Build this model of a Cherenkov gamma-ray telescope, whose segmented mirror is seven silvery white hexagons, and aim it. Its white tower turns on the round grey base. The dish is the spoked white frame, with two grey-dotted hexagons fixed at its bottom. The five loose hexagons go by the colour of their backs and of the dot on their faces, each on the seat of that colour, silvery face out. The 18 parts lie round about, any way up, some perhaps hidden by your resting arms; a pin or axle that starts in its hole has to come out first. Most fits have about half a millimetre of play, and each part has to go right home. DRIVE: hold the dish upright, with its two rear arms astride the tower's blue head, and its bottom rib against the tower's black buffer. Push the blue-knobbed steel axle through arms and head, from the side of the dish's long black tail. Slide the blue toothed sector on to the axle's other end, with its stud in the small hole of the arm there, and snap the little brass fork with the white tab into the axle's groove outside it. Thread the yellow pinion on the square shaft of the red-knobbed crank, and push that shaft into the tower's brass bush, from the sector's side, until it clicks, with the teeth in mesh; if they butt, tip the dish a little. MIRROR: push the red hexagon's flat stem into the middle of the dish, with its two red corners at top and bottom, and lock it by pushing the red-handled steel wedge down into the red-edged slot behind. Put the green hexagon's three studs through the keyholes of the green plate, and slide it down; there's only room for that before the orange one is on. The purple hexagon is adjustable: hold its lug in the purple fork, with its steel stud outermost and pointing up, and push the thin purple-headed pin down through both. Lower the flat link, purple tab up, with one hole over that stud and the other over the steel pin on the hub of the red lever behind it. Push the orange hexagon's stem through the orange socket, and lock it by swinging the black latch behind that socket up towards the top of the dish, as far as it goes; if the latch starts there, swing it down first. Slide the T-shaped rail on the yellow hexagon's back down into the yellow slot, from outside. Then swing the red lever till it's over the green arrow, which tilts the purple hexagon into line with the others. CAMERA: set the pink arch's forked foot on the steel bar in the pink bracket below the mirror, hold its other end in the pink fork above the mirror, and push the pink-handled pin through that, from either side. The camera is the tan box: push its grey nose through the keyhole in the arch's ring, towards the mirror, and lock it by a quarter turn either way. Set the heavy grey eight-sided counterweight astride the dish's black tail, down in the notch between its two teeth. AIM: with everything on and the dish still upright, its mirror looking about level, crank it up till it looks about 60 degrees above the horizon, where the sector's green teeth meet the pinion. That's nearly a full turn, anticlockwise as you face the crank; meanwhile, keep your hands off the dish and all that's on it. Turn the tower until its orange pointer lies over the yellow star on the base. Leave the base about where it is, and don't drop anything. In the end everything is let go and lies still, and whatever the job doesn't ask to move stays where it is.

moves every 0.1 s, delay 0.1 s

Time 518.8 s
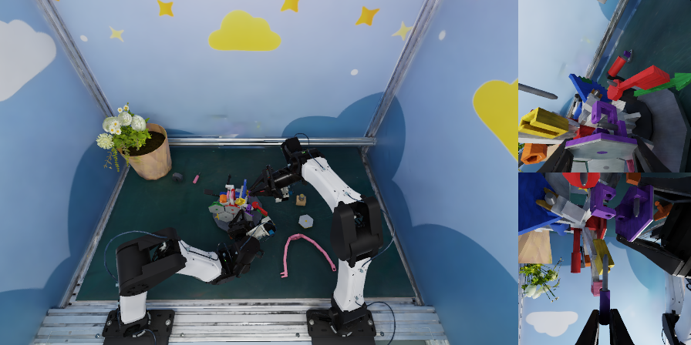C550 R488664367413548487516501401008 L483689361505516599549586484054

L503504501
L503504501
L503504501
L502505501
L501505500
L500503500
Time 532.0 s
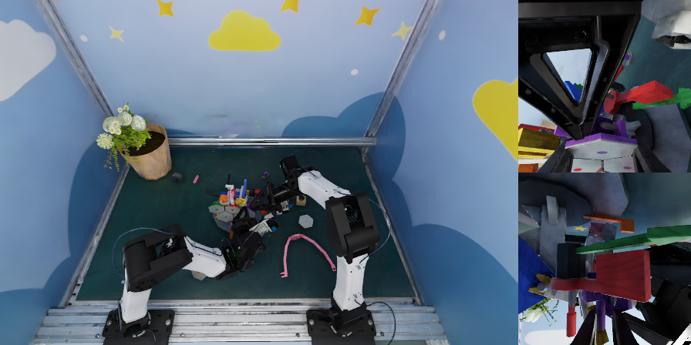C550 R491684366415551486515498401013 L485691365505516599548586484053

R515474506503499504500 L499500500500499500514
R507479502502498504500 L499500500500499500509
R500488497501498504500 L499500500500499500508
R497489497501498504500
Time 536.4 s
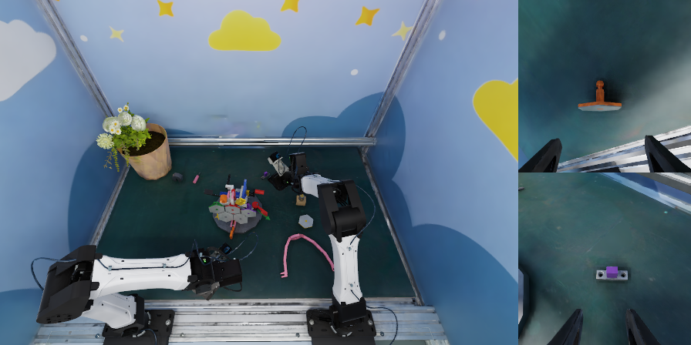C550 R510706418447563557575505566037 L447701313476590537572542445078

R501493511506503499500
R501494511506502499500
R500494510505502499500
R500495509505502500500
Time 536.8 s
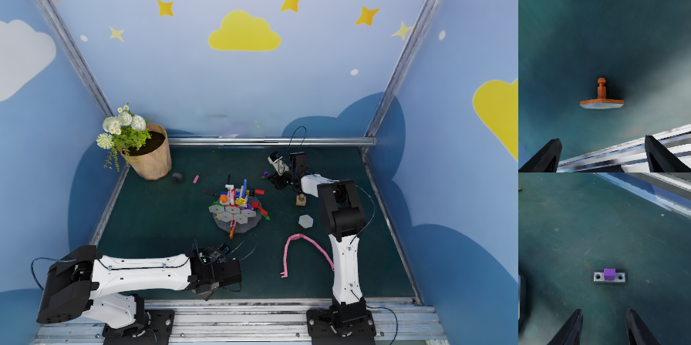C550 R510706419448562558576503565037 L446701313475590537572543445078

R500497506503502500500
R500501503
R501503500
R501504499
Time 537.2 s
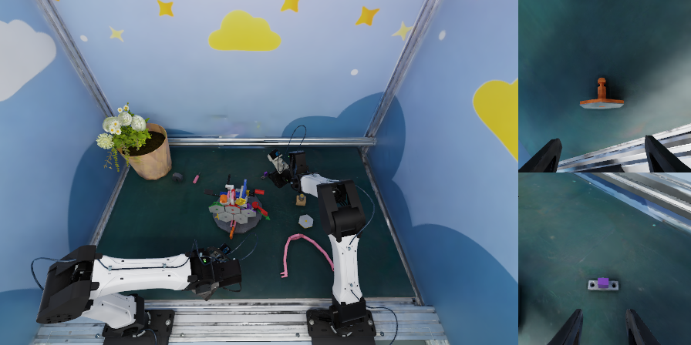C550 R510704421449560562577499564037 L446701313475590537572543445078

R500502498
R500502498
R500502498
R500502498
R500502498
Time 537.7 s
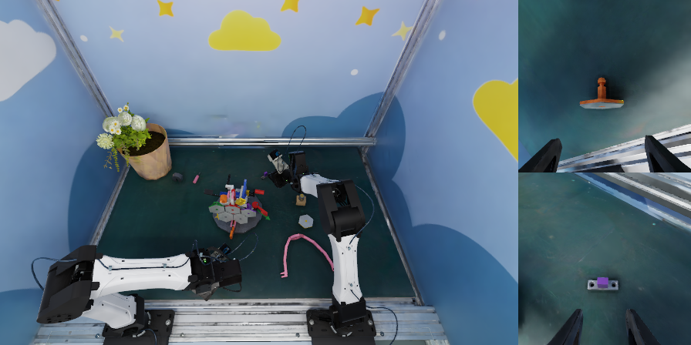C550 R510704422449560562577500564037 L446701313475590537571543445078

R500502498
R500502498
R500502498
R494508505 L500510505501501498500
R489514510498500499500 L500518509501502497500
R488514512 L500521510501502497500
R489509514 L497521510
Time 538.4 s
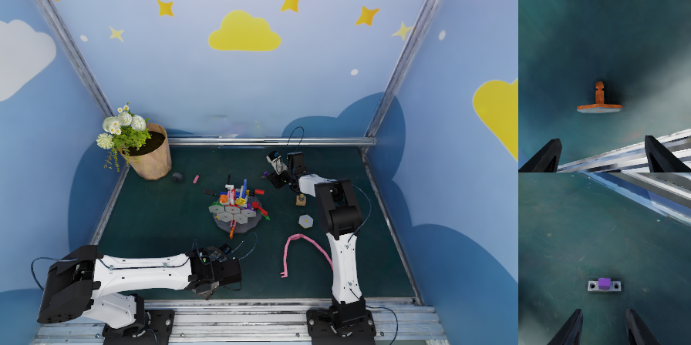C550 R508708423449561560577501564037 L446703314477590537572542444078

R492504513 L499519509
R495501513 L497516508
R496502511 L497514507
R496502509 L497512506
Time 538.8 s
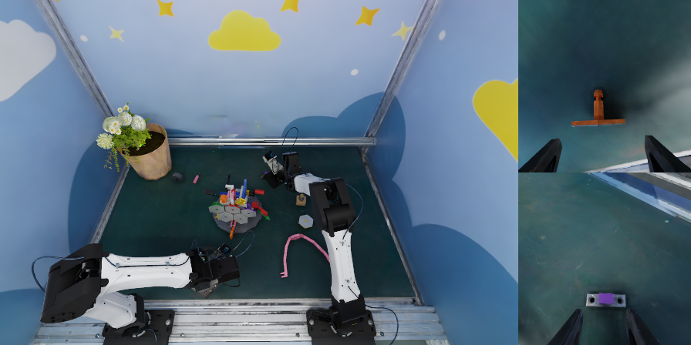C550 R505711426449561560577501564037 L445708316478590537572541443078

R495502509 L496513506501500500500
R496501507 L495511505
R496501507 L494511504
R496501507 L493510504501500501500
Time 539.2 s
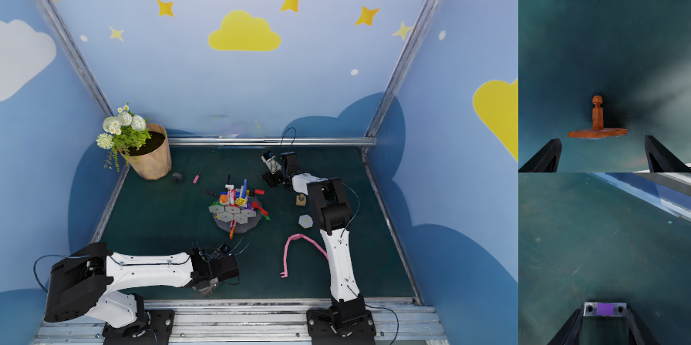C550 R504713427449561560577501564037 L445711318478590537572541443078

R497500508 L493510503
R498500506 L494508503
R499499504 L495506502
R499498503 L496504502
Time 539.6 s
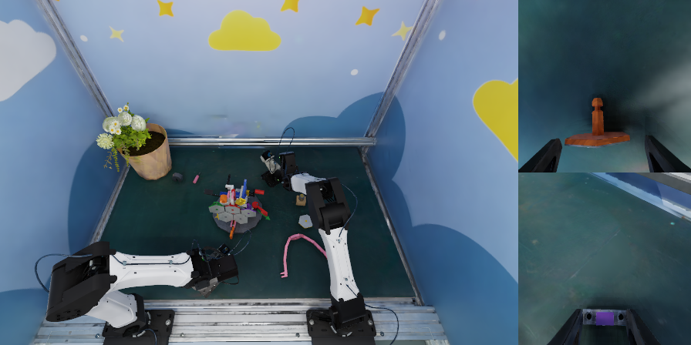C550 R503714429449561560577501564037 L444712318478590537571541443078

R500497503 L495504502
R500497503 L495504502
R500497502 L496503502
L498501502
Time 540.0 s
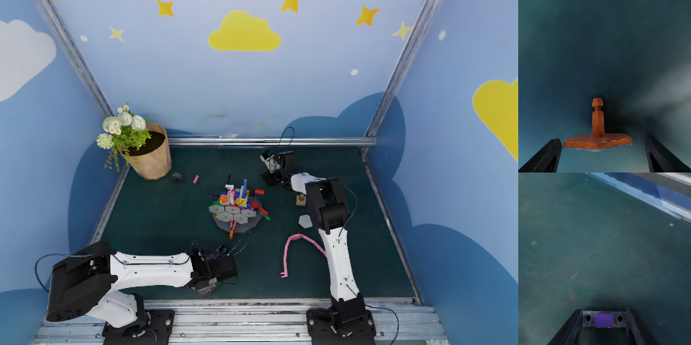C550 R503713429449561561577500564037 L443713318477590537571541443078

L500500502
hold
hold
hold
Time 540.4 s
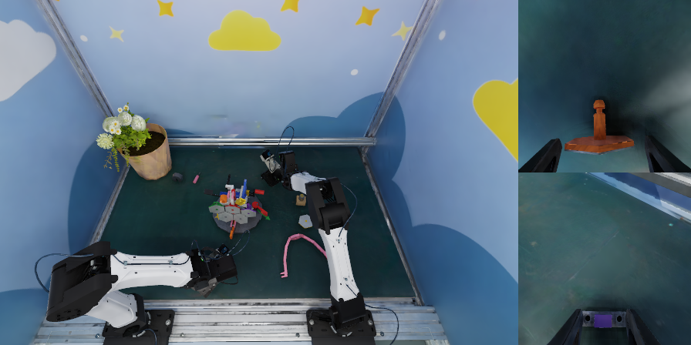C550 R503713429450562560577501564037 L443713319478590538571541443078

hold
hold
R500500501501500500463 L499500500500499501460
R500500501501500500463 L499500500500499501460
R500500501501500500485 L499500500500500501460
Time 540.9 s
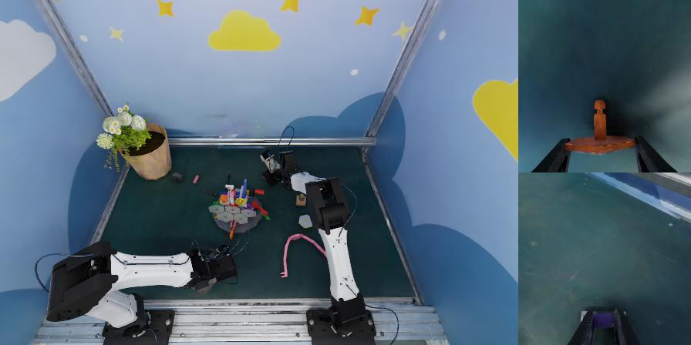C550 R503713429450562561577501564013 L443714319477590538571542444053

R500500500501500500488 L500499499500500500460
R500500500501500500488 L500499499500500500460
R500500500501500500488 L500499499500500500460
hold
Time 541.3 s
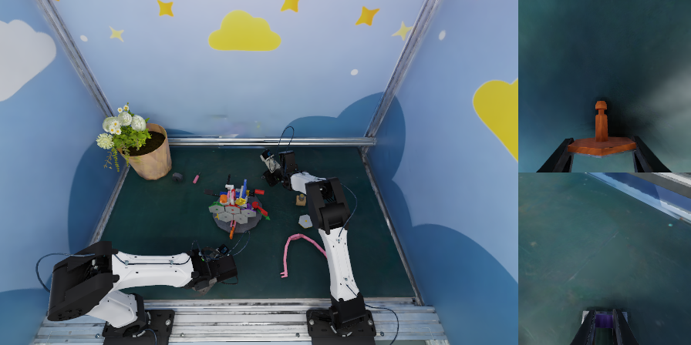C550 R503713429450561561577500564013 L443714319477590538571542444053

hold
hold
R500502499
R500503498
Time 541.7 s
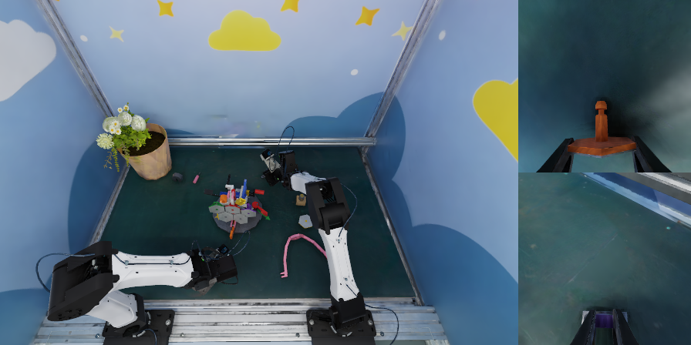C550 R503712430450561562577500564013 L443714319477590538571542444053

R500503498
R500500498 L499496500
R500497498498500500490 L498493499500499501490
R501486499 L501484500
